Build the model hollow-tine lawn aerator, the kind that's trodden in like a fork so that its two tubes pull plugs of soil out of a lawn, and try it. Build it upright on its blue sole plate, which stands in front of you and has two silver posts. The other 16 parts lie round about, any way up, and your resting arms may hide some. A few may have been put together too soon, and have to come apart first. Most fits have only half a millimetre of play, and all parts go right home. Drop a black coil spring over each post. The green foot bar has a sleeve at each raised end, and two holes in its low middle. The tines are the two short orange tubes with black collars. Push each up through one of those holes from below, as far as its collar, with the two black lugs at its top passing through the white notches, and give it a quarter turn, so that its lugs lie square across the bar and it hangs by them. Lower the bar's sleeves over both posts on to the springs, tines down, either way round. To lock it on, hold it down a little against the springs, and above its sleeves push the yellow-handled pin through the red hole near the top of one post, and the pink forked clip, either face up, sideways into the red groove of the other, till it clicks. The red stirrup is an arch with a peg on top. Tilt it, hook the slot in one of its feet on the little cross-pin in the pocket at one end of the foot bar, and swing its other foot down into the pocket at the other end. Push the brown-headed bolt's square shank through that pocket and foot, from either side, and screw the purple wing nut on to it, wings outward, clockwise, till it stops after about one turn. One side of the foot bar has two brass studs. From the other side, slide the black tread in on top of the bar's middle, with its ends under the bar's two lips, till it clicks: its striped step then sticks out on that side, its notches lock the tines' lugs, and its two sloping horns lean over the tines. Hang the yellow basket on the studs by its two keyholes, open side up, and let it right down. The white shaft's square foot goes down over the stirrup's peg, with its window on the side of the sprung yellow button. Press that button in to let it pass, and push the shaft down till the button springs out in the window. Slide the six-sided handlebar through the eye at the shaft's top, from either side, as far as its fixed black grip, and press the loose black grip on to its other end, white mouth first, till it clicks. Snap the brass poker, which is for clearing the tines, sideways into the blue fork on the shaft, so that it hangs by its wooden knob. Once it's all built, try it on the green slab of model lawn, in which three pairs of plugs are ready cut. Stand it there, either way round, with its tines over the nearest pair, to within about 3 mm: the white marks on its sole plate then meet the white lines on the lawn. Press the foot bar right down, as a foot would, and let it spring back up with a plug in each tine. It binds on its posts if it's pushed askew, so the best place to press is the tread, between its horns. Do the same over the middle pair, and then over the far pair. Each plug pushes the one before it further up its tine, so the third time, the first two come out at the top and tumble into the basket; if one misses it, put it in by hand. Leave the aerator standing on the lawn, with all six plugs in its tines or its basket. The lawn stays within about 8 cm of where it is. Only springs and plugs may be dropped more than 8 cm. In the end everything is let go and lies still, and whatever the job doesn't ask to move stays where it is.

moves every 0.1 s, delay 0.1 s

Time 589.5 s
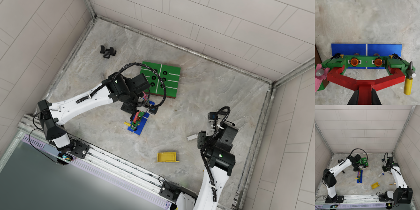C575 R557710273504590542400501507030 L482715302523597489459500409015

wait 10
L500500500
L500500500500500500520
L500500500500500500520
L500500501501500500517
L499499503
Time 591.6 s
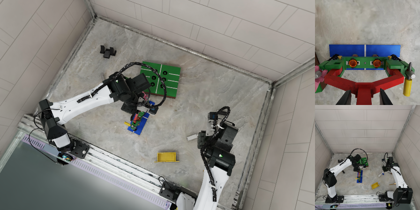C575 R557710273504590542400501507031 L482716302522597488459498409033

L498498500
L499498499
L499497499
L500496499
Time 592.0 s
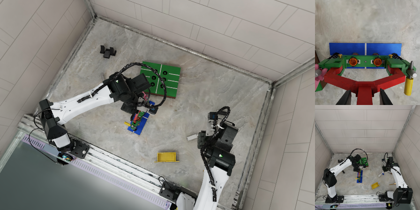C575 R557710273504590542400501507031 L482716302521597489459499409033

L500496499
L500497499
hold
hold
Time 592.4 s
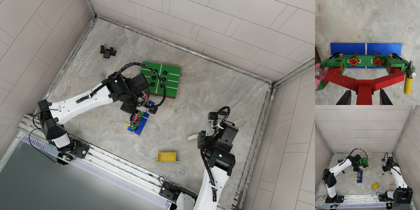C575 R557710273504590542400501507031 L482715302522597489459499409033

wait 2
R512508500494491493500 L498491501501499498500
R524516500489481485500 L496482502502499495500
R542532499480471481500 L494474503503498493500
R554542499473464479500 L493472504504498492500
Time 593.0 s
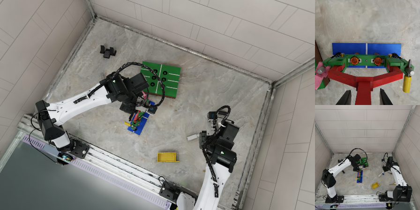C575 R560714273505593537400507498031 L482713302525596491459502409033

R560550495470462483500 L495482504502498495500
R560555491469461488500 L497494503
R551551487472466493500 L500502502
R542545486476470497500 L500504502
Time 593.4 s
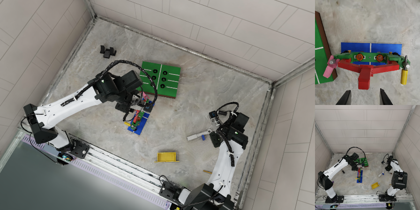C575 R578732271509599510408512463031 L480706303531595494460508409033

R528533488483478500500 L500504502
R519524490487485501500 L500504502
R510512493492491501500 L500504502
R504505495495494501500 L500504501
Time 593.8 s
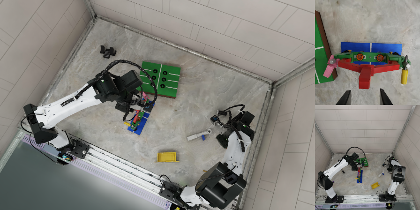C575 R588743269510599495417506445031 L480706303531595494461508408033

R500502496496496501500 L501503500
R500501496497497501500 L501503500
R500501497497498501500 L501503500
R499501497497499501500 L501503500
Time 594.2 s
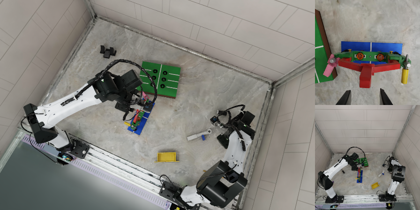C575 R589743268510599494419505442031 L480706303531595494461507408033

R499502496497499501500
R497502495497500502500
R497502495497500502500
R497501497
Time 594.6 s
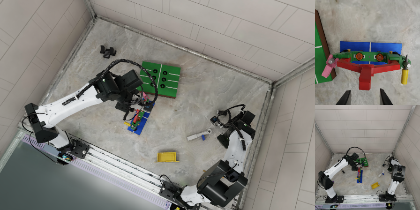C575 R589744268510599493419504441031 L480707303530595494461506408033

R499500498
hold
hold
hold
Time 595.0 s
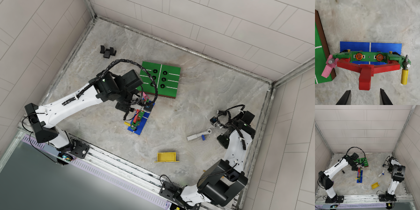C575 R589744267509599492419502441031 L480707303530595493461506408033

hold
R503510504503499500500
R506520507505498500500
R505526504504498501500
R501530499502499503500
R497526497501499503500
R496521498501499503500
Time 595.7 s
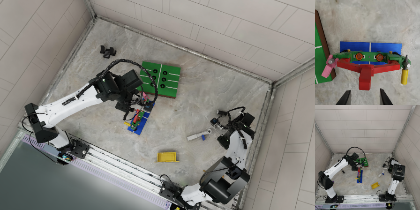C575 R590750267508599492420502441031 L480707303530595493461506408033

R496515500
R496510501
R496507501
R496506500
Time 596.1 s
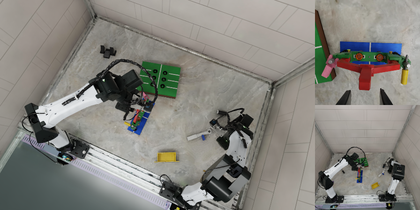C575 R590753267508599492420501440031 L480707303530595493461506408033

R496506500
R496506500
R496504500
R497503500
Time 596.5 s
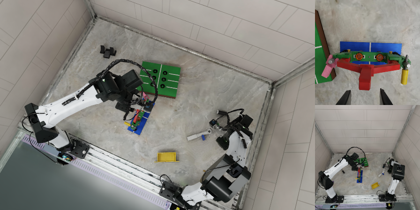C575 R590754267507600493420501440031 L480707303530595493461506408033

R499501501
R499501500
hold
R499501500500500500470
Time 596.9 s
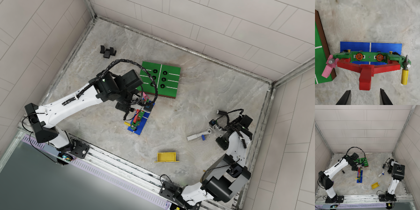C575 R590754267506600493420501440031 L480707303530595493461506408033

R499501500500500500470
R497501498499500501487
R497501497499500501492
R497501497499500501492
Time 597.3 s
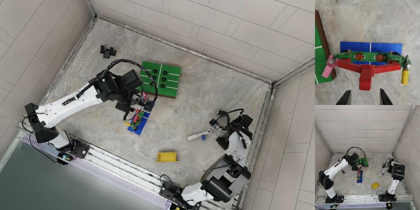C575 R590754267508600495420503440009 L480707303530595493461506408033

R497501497499500501492
R497501497
R497501497
R497501497
R497501497
R497501497
R497501497
R497501497
R497501497
R497501497
R497501497
R497501497
R497501497
R497501497
R494490493497501503492 L503496502501496497500
R490480489495501504492 L505492504502493493500
R494470503500505500492 L504488504503490491500
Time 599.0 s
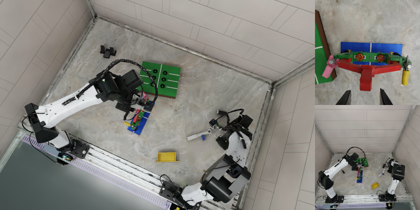C575 R589754266506600493420501440009 L480707304531595494462506408033

R504460523509509493492 L502482503504489489500
R508459541516512487492 L502473504505488486500
R505461551520512485492 L502470505505487485500
R499467553521513486492 L503469506505485483500
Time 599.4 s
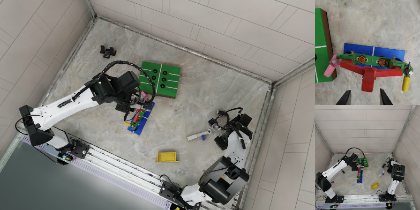C575 R586750267505600493417500445009 L481706304538592498471510405033

R497471552522513487492 L503470507504483482500
R496472551523515489492 L502465507504480478500
R494471551524515490492 L502459508504478474500
R492468553526515491492 L500450508503475466500
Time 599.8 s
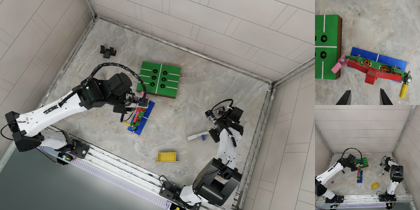C575 R580746278512599504412512454009 L480700304551586506487514402033

R490466554527515491492 L499442509502472460500
R487463554529516493492 L492440505500471455500
R486461556530516495492 L489437502498472450500
R482456558533518497492 L483447498497475451500
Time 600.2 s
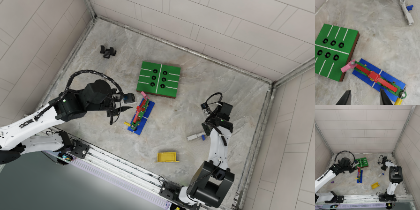C575 R573744288516597518409522466009 L475691303572566521516514402033

R479452562536520500492 L481455495496478453500
R467445565541521505492 L484467493496484459500
R457438569546522509492 L486475492496488465500
R445431566548521515492 L491481494498492474500
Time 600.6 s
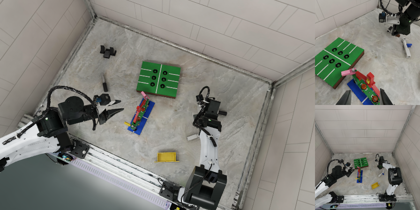C575 R561738299518591536404525485009 L467687299586539534538498407033

R438424564549520519492 L493485495499494481500
R433418557548518525492 L497482498501496486500
R431414550547517529492 L499481500502497489500
R430413539544514533492 L500481501502498491500
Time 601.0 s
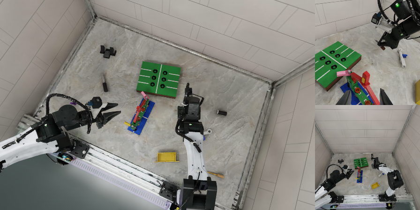C575 R536727312508576564400506505009 L465688297589528537541489409033

R429412531542512536492 L500482501503498492500
R435414523538509536492 L499484501503498493500
R440416517535507536492 L499485501503498494500
R447417512531505536492 L499486500502499495500
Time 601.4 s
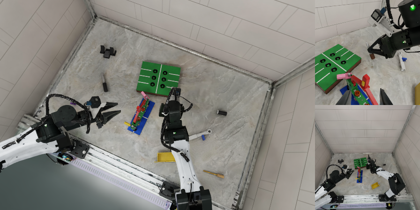C575 R515717314493561579403478509009 L465686297589525538541489410033

R450417508529504536492 L500491500501499497500
R453417503527503535492 L500495500
R455418499526502535492 L500497500
R459419495524501535492
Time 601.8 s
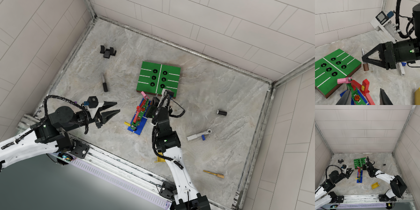C575 R499707313478547586413451505009 L465684298589522539542489410033

R462419493523501536492
R464420490521499535492
R465421487520498534492
R471429487518498528492
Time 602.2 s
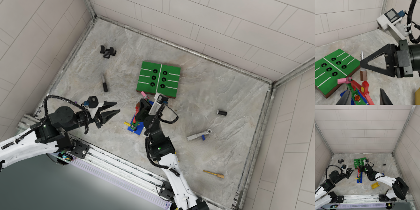C575 R486698308466533588429430499009 L465684298589522539542489410033

R476437487516498523492
R488444494515500517492
R496447500515502514492
R501449503515503512492
